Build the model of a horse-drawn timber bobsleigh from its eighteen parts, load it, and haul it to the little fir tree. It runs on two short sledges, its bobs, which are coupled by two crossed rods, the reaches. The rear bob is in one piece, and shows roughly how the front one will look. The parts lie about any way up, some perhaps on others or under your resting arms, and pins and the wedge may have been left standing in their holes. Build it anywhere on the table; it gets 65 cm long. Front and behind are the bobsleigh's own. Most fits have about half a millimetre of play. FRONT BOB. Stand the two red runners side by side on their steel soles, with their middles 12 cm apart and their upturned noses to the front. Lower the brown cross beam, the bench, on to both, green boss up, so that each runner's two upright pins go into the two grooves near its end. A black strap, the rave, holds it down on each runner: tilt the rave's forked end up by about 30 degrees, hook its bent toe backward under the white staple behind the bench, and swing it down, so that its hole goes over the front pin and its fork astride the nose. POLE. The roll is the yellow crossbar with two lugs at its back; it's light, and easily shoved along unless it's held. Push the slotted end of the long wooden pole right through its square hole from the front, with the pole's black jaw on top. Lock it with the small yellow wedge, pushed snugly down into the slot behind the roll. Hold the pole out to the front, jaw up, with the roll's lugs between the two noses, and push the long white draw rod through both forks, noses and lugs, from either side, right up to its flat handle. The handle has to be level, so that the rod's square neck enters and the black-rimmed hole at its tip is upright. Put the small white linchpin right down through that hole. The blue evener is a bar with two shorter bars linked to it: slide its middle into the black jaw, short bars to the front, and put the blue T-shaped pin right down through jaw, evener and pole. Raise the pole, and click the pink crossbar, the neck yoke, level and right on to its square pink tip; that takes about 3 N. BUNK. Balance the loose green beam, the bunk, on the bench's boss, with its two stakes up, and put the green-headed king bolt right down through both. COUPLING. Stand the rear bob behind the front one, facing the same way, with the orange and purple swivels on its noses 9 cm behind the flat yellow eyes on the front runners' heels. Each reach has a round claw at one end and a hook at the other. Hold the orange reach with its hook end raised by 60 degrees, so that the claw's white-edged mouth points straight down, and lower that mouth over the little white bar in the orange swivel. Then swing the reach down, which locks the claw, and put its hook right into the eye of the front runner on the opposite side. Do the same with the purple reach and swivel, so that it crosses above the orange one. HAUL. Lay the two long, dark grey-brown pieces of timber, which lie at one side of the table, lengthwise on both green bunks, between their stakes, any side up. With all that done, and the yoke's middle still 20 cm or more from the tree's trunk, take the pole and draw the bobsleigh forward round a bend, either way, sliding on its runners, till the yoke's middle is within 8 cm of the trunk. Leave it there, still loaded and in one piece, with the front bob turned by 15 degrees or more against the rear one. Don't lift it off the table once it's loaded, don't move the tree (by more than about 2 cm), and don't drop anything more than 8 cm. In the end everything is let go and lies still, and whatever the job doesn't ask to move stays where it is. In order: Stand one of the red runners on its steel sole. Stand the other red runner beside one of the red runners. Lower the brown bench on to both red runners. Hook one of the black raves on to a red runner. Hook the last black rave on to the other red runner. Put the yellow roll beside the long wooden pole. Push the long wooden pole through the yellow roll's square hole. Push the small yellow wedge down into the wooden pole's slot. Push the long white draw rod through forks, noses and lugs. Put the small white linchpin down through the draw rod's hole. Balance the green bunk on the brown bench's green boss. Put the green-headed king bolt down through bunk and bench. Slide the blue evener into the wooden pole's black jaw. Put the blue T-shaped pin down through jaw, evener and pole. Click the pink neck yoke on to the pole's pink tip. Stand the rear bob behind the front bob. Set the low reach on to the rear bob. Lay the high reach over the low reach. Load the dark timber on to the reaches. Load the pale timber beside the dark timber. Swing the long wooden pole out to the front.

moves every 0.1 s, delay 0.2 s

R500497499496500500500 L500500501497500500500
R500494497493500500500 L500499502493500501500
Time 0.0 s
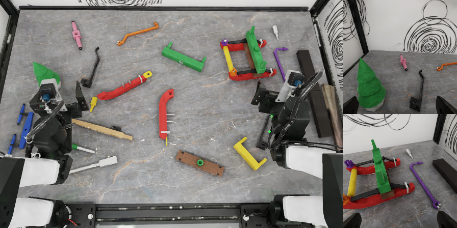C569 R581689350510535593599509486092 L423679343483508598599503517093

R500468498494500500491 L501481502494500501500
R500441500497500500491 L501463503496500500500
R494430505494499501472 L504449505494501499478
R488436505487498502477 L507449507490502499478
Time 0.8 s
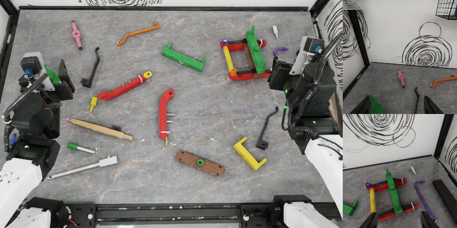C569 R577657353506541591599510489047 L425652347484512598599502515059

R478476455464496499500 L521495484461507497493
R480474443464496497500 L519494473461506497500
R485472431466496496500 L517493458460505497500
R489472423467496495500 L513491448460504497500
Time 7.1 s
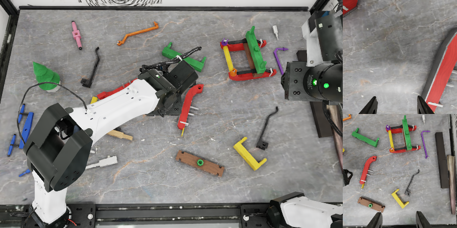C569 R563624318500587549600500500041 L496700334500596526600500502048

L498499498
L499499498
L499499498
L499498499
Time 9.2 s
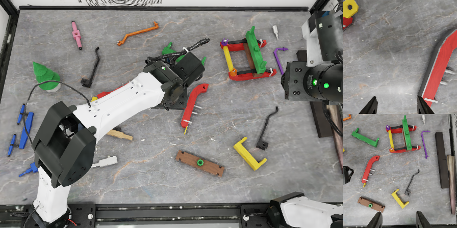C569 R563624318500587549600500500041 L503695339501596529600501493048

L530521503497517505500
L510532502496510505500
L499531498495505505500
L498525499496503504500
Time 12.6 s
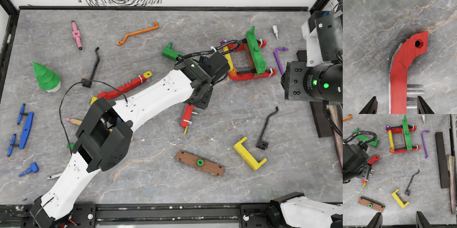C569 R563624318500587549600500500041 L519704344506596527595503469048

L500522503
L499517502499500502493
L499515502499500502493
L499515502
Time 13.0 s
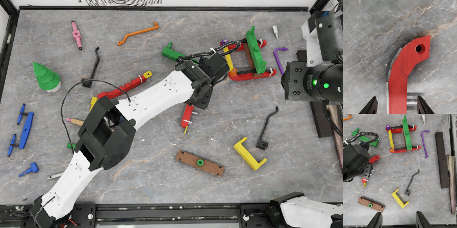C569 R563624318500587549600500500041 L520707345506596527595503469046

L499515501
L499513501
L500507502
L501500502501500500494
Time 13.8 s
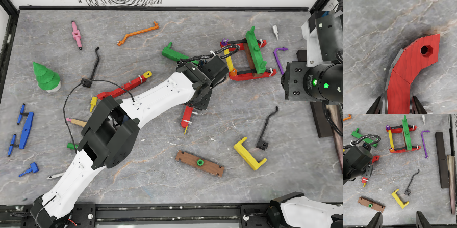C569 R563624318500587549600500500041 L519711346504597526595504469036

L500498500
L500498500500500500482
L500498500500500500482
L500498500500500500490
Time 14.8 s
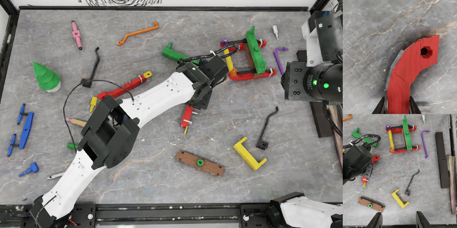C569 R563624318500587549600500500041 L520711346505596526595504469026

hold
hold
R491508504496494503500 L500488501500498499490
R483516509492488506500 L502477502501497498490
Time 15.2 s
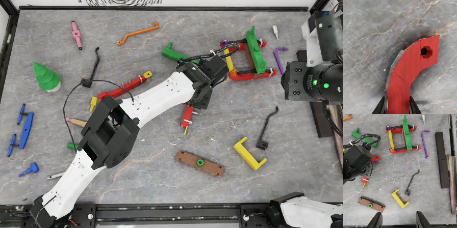C569 R563624318500587549600500500041 L520711346505596526595504469026

R473531520486480510500 L506465508504488492490
R467544532482474514500 L508460513507480487490
R463555542481469521493 L509456516509470480490
R460558547484467528493 L512447521512463473490
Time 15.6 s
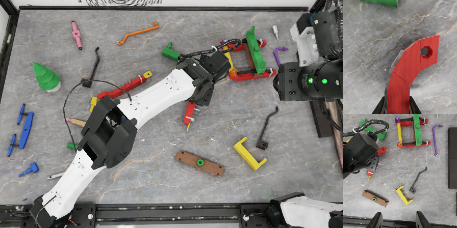C569 R559629319490592539599506510041 L521706347506596528596502473026

R462554552491468537494 L514439524514459466490
R464548559499471543500 L515438525514457462490
R472541564509478546500 L513442523512459460490
R479536567516484547500 L513445522511460460490
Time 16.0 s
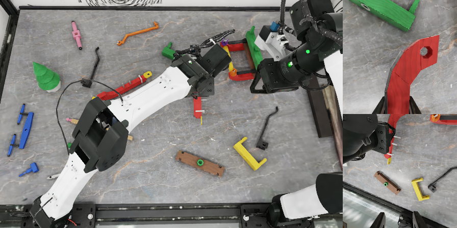C569 R553650326463593500590536526033 L523696351514591539599484504026

R486531565521491543500 L510449519509466462490
R492527564524497538500 L510449517509470464490
R486521551524498527500 L507455514508477470490
R480516540523498518500 L506459511507482475490
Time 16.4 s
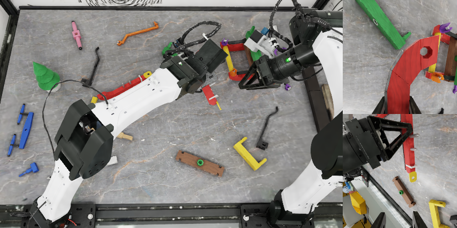C569 R549665336430570487566570527033 L524686355523582552582455535026

R482508534523498511500 L506467509506488482490
R487504533522498507500 L505473507505492487490
R493501532520500506500 L505477506505495490490
R496501531519500505500 L504478505505497491490
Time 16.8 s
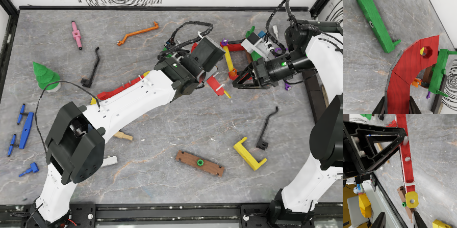C569 R546670339420559489554579529033 L525680357527577558567442546026

R496501530518500505500 L504478504505498492490
R496501529518500504500 L504479504505498492490
R497502527517500503500 L504480504505499494490
R498503525515500502500 L503485503504499495490
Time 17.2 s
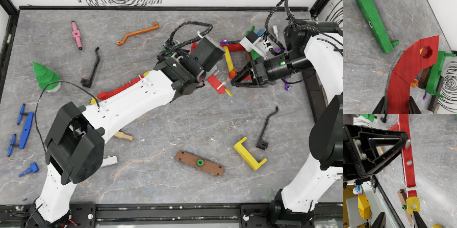C569 R545669340419558491553579532033 L525679357528575559564439547026

R499504521513500501500 L502493502502500497490
R500504518511499500500
R500504514509499500500 L500503500
R501504511507500500500 L500503499
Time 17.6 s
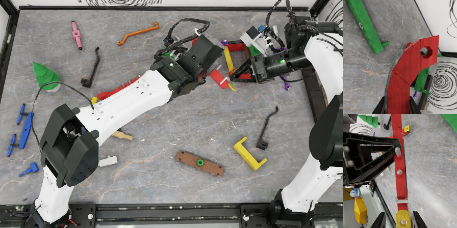C569 R545669344417556496551578537033 L526674358531571563560434545026

R501501508505500499500 L500503499
R500500504503500499500 L500503499
L500503499
L500503499
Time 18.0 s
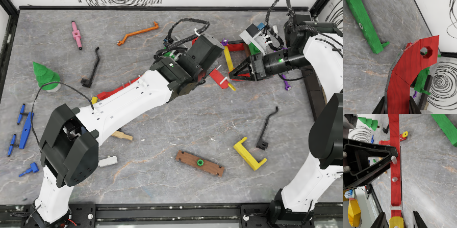C569 R545670346417556499550576542033 L526674359531571563560434545026

L500503499
L501503499
L501503499
L500502499
L500502499
L500502499
L500502500
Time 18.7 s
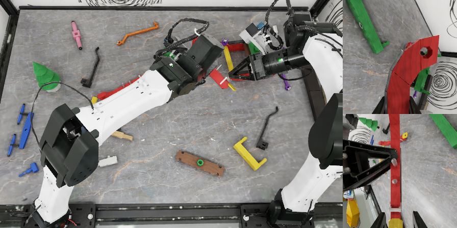C569 R544670347417556499550575543033 L526674358532571563560434545026

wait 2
R493502501500501498500
R485505503500501497500
R480509502501501497500
R480509502502501497500
R486507503503501498500
R490504504504501499500
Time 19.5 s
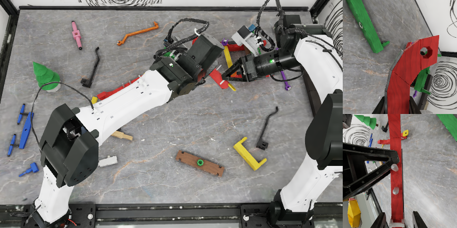C569 R539673346418557496551576541033 L526674358532571563560434545026

R495501505504501499500
R498498504504501499500
R500496504504501499500
R501496503504501499500
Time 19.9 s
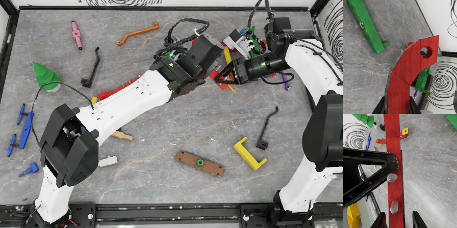C569 R535676346419558496552576540033 L526675358532571562560434545026

R501496502504501499500
R501496502504500499500
R501496502504500500500
R500497502503500500490
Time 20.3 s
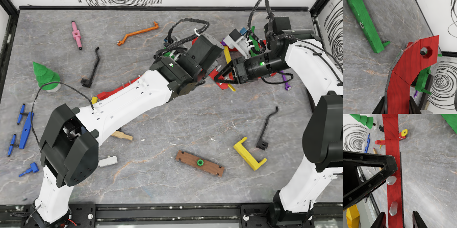C569 R535676346419558497553575540033 L526675358532572562560434545026

R500499501502500500490
R500500500501500500495
hold
hold
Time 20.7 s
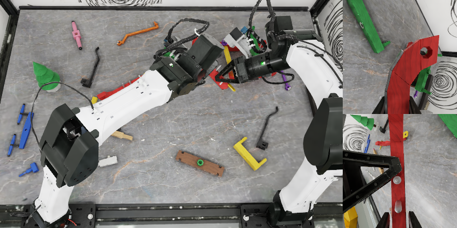C569 R536675346419559499553574542023 L526675358532572562560434545026

hold
hold
hold
R500500500499500500484
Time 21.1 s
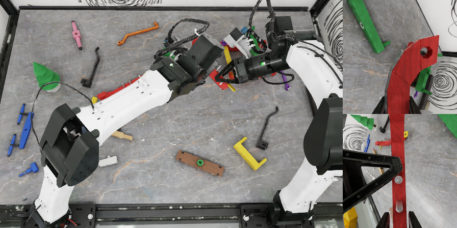C569 R536675346419559499553574542023 L526675358531572562560434545026

R500500500499500500484
R500499500500500500492
R500499501500500500492
R500499501500500500492
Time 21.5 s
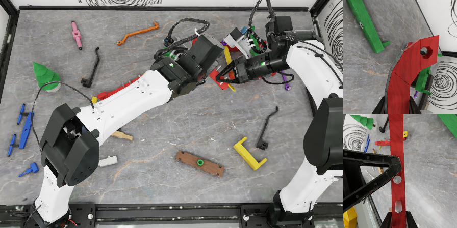C569 R536675346419559499553574542016 L526675358532572562560434545026

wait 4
L500500500500500500514
L500500500500500500512
L500500500500500500509
hold
L499502499
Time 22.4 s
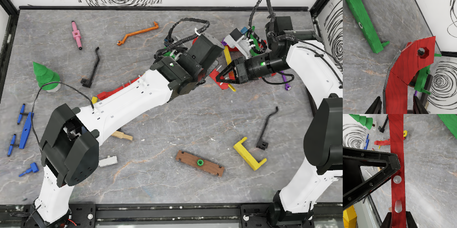C569 R536675346420559499554573542016 L526674359532571563560434545038

L499502499
L499502499
hold
R499506502506494498490 L496494490500501502500
R498512504513489494490 L494487482499502503500
R494523508521480490490 L478479480500506507500
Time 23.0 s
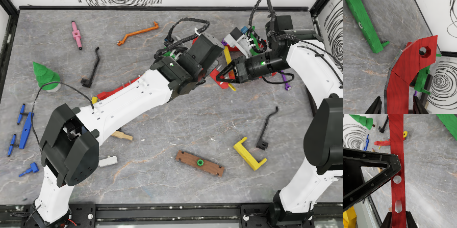C569 R536675347420560499553573543016 L526674359532571563560434545038

R491533511526473487490 L463470479501510510500
R489540514530467485490 L440466485502515515500
R490544515532463483490 L422467494503519519500
R492544515534461483490 L409476495502522523500
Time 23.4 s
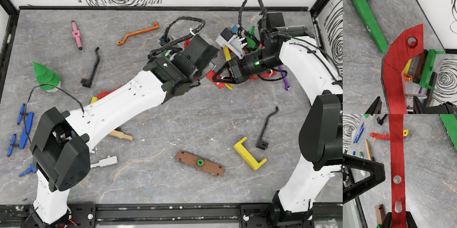C569 R533679349425566496549559564016 L520670355531573561566438541038

R492544516534459483490 L407485489501525525500
R493544515532459484490 L413491476500529526500
R492544515530459484490 L417493468500532525500
R493542513525463487490 L420494459500534524500
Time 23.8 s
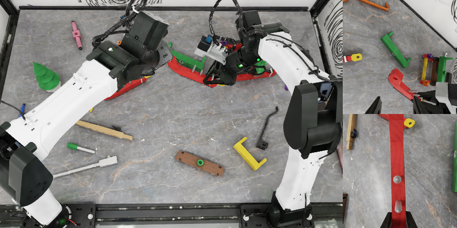C569 R528690353438578493525529593016 L491661357525576560582451528038

R493538513521468488490 L422496454500536523500
R499536508514478492490 L428499444500537522500
R503535504508487494490 L433503438500539521500
R506528501503494496490 L441507430501540519500
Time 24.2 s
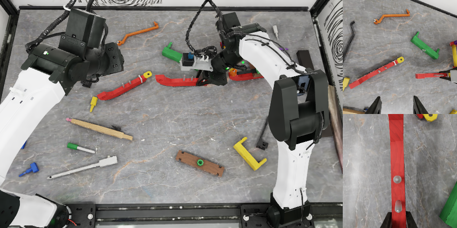C569 R523700357449586492492504600016 L462658349522581555596471505038

R507523498500497496490 L447509427502540518500
R506520496499498496490 L460512429503537515500
R506518495498499497490 L472513434503534512500
R506517494497500497490 L485514447502528509500
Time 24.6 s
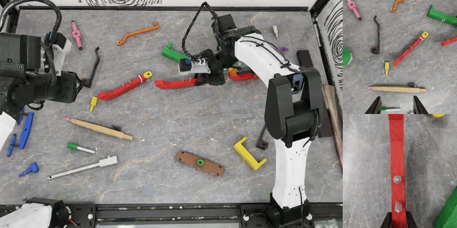C569 R523703359451587494484497599016 L439657330522583552596490475038

R506517493497500497490 L494514458501523506500
R505515494497500497490 L502511473499516503500
R504510497 L506509483498511500500
R502504500 L508506489497507498500
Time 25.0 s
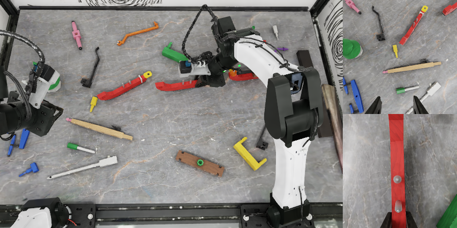C569 R524706358452588493483499599016 L430660316523583551589503455038

L507506491497504497500
L506506491496503497500
L506506492496502497500
L505505493497502497500
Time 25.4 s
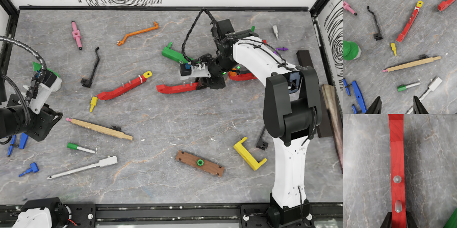C569 R524708357454588492483500599016 L431660315525583550586505449038

L503503495
L502501497
hold
hold
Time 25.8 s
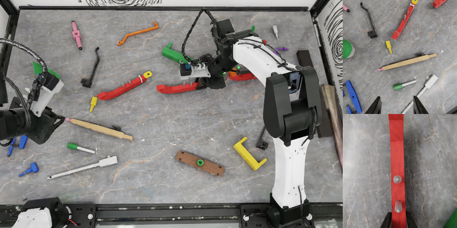C569 R524708357454588492483500599016 L432662313528584547585501448038

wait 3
R500502501501500501490
R501505502501501502490
R501508501
R500508500
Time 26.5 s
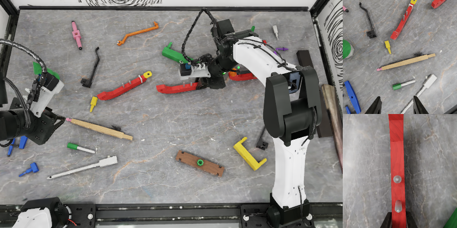C569 R524708357454588492483500599016 L432661312528584547585501447038

R500505501
R500502502
R500502502
hold
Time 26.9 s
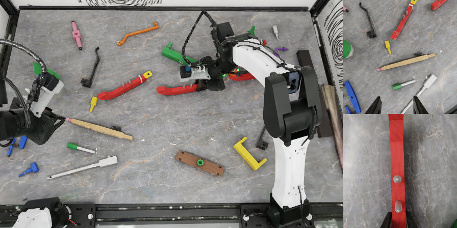C569 R524710357453588493483499599016 L432661312528584547585501447038

hold
hold
hold
R501501500500500501514
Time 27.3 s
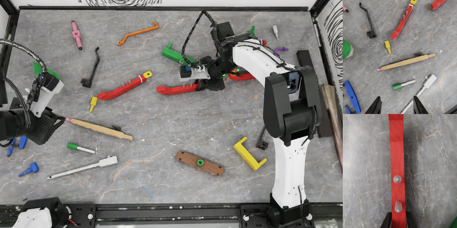C569 R524710357453588493483498599016 L432661312528584547585501447038

R500501500500500501512
R500501500500500501509
hold
hold
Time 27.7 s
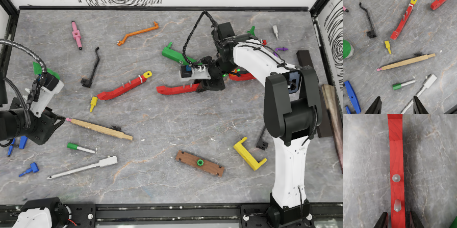C569 R524711357452588494484498599027 L432661312528584547585501447038

hold
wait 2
R507490498499500499500 L503502514502504501500
R514479497498500498500 L506504528505508502500
R521467498498504497500 L512516547505514504500
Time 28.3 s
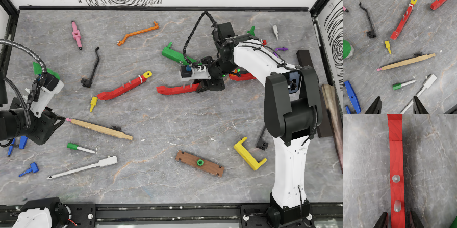C569 R524711357452587494483498599027 L432661313528584547585501447038

R524456501499508497500 L518525561506518504500
R532438496501516497500 L525537567506521505500
R539423490502524496500 L529542570508522504500
R548416477502533495500 L533544563510523504500
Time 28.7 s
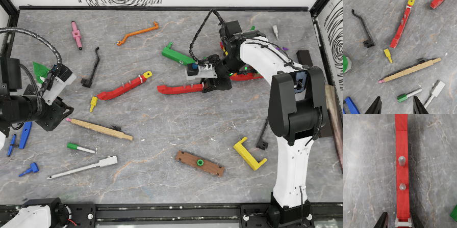C569 R530707356453588491488503599027 L436669324532585541578501437038

R553419467501538495500 L535549558509522503500
R555431455499543496500 L534546548509519502500
R555440450498546497500 L531542539508516501500
R553452441498549498500 L524530530507510500500
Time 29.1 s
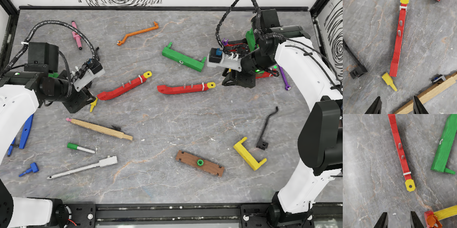C569 R544682349453588509517499598027 L445688340536587533562504422038

R550458437499550500500 L519524522505506499500
R543471440500546501500 L513512515504503499500
R537480446501543502500 L508505510504502499500
R527491460501534501500 L505502506
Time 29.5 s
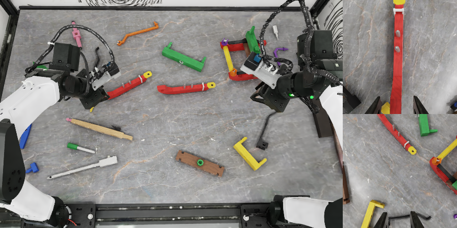C569 R560666329461587529559500581027 L451700347538587532554507416038

R521497471500527501500 L504502503
R514498486500518500500 L504503501
R511499496500512499500 L503504500
R508499502501507498500 L503504499
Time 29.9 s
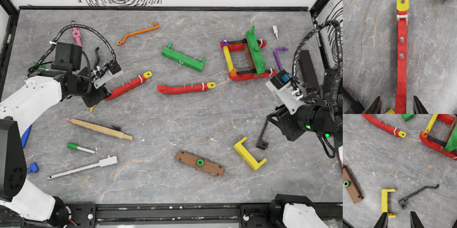C569 R567663314468586541581502559027 L452699349539585535553510416038

R507498503501505497500 L502504499
R507497503502505497500 L501504498
R507496503502504497500 L501503498
R505496503502503497500 L501502499
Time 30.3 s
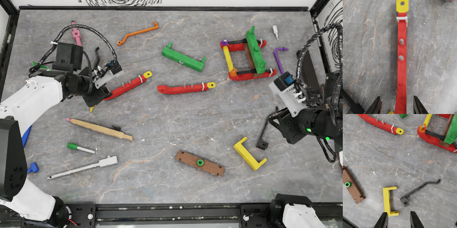C569 R567663313470586541584503555027 L453700349539585535553510416038

R504496503503502498500 L501500500
R502495503503501499500
R501496503
R500497503
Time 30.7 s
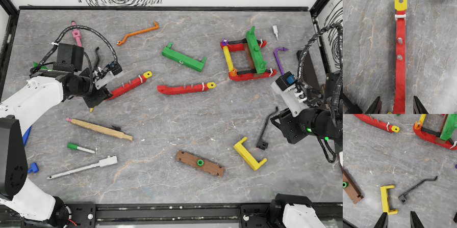C569 R569663313473587541585502552027 L453701349539585534553509416038

R500498503
R500498502
R500499501
hold
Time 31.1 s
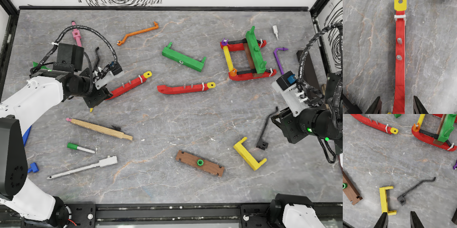C569 R569663314473586543585501552027 L453701349539585534553509416038

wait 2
L505505503497500497500
L511512506494500495500
L513518509494500495500
L514519509495499496500
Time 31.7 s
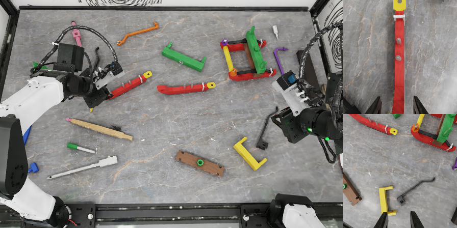C569 R569663314473586543586500552027 L453702349540586532552507415038

L511514508498499498500
L509510509
L506503509
L503499509
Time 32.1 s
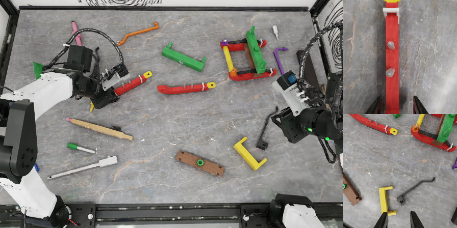C569 R569663314473586543586500552027 L457710349543587526551500414038

L501497507502498499491
L500497506501498499491
L500497505501498500495
L500497504
